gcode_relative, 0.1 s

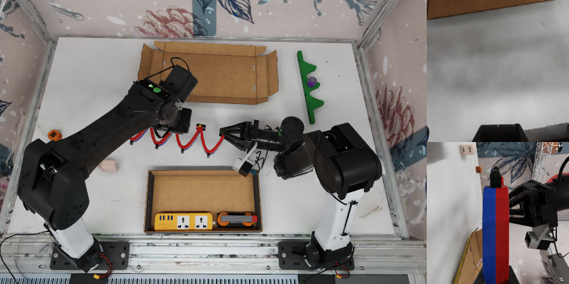R 322 -52 109, 17 98 -1, 2 1 100, 18. L 347 85 110, 26 -5 -96, -18 -98 1, 26. Camera -12 -4 847, 38 -2 -92, 0 -100 2

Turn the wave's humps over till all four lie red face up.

T1 G91 G1 X0.0 Y-0.4 Z0.1 A0.0 B0.0 C0.0 S0.0
T2 G91 G1 X0.0 Y0.0 Z0.0 A0.0 B0.0 C0.0 S0.0
